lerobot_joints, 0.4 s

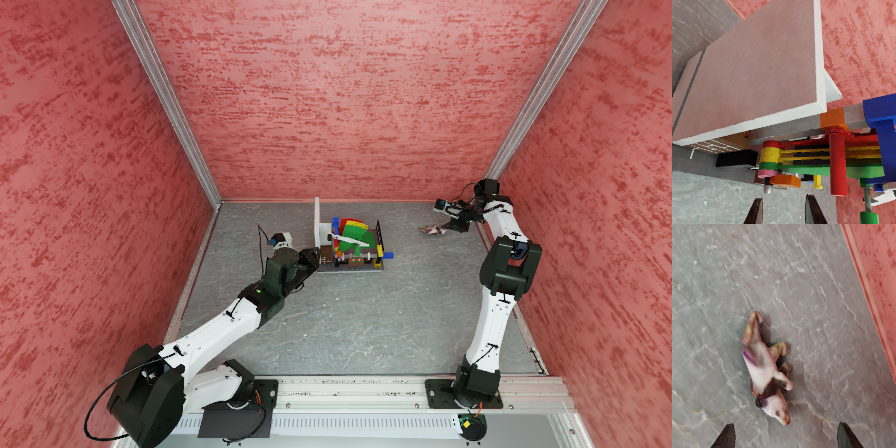R joints -15 135 122 -51 -26 -82, 556 -376 108, 48 32 -82, 86 -35 37, 58. L joints -33 66 39 5 -4 -62, 328 109 214, 82 -43 -38, 6 -59 80, 23. Camera -126 56 892, 64 -1 -77, 0 -100 1
{"right_j1.pos": -14.6, "right_j2.pos": 135.0, "right_j3.pos": 121.7, "right_j4.pos": -51.4, "right_j5.pos": -25.5, "right_j6.pos": -82.4, "right_grip.pos": 62, "left_j1.pos": -32.8, "left_j2.pos": 66.2, "left_j3.pos": 38.6, "left_j4.pos": 5.5, "left_j5.pos": -4.4, "left_j6.pos": -62.2, "left_grip.pos": 25}

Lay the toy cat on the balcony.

{"right_j1.pos": -14.6, "right_j2.pos": 137.5, "right_j3.pos": 123.2, "right_j4.pos": -51.8, "right_j5.pos": -27.2, "right_j6.pos": -82.4, "right_grip.pos": 63, "left_j1.pos": -32.8, "left_j2.pos": 66.2, "left_j3.pos": 38.6, "left_j4.pos": 5.5, "left_j5.pos": -4.4, "left_j6.pos": -62.2, "left_grip.pos": 25}
